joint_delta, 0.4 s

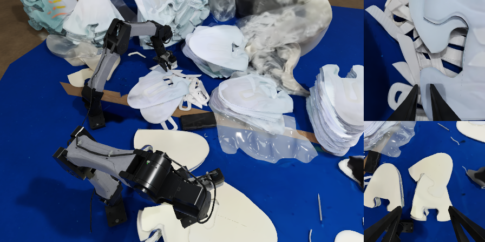R joints -46 88 106 -88 -20 -43, 258 -410 305, 47 2 -88, 1 -100 -1, 92. L joints 29 138 114 -65 27 99, 439 395 28, 21 -39 -90, -93 -36 -6, 25. Camera 152 -579 960, 21 53 -82, 94 -35 1

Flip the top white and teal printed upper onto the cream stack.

L495503507506490495499
